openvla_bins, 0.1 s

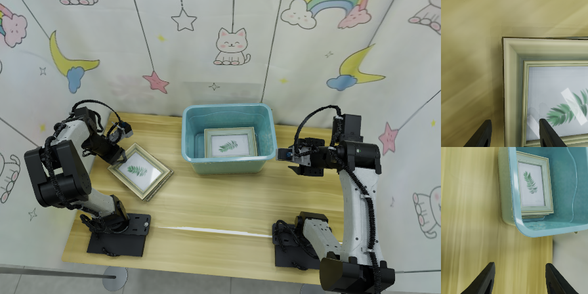R 212 30 786, -48 3 88, 6 -100 7, 52. L -375 36 991, 24 36 90, 78 48 -40, 47. Camera 955, 1 -46 -89

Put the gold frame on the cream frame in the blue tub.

128 128 128 128 128 128 141 128 129 130 129 128 128 129
